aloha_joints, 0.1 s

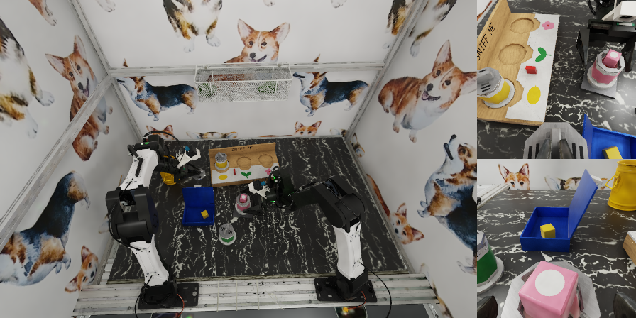R joints 30 121 56 36 -65 -28, 325 33 67, -8 98 -21, 100 8 1, 90. L joints 6 109 95 -68 54 82, 398 216 187, 17 -79 -59, -98 -21 -1, 8. Camera -119 58 878, 64 -1 -77, -3 -100 -1
[0.098, 1.911, 1.659, -1.191, 0.950, 1.428, 0.09, 0.531, 2.114, 0.982, 0.628, -1.126, -0.484, 0.99]

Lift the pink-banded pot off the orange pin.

[0.098, 1.911, 1.659, -1.191, 0.950, 1.428, 0.00, 0.531, 2.116, 0.982, 0.632, -1.127, -0.484, 1.00]
